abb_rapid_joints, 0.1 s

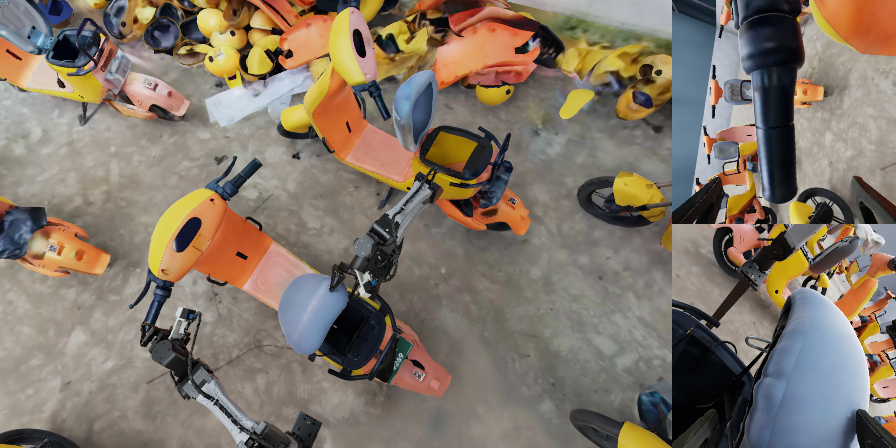R joints 73 40 36 -21 -7 -53, 65 -102 843, 15 89 -42, 69 21 69, 92. L joints -13 95 82 -9 5 71, 504 250 916, 89 -29 -36, -43 -23 -87, 93. Camera -67 223 2092, 19 -39 -90, -90 -43 0
T_ROB_R: MoveAbsJ [72.5,40.0,36.1,-21.2,-7.3,-53.2], vmax, fine, tool0;
T_ROB_R: g_MoveTo 92.3;
T_ROB_L: MoveAbsJ [-12.8,94.7,82.5,-8.7,4.6,71.0], vmax, fine, tool0;
T_ROB_L: g_MoveTo 92.7;

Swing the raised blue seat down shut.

T_ROB_R: MoveAbsJ [94.4,38.4,27.6,-14.3,19.7,-56.0], vmax, fine, tool0;
T_ROB_L: MoveAbsJ [-12.1,84.0,77.1,-14.0,3.8,71.1], vmax, fine, tool0;
T_ROB_L: g_MoveTo 93.2;
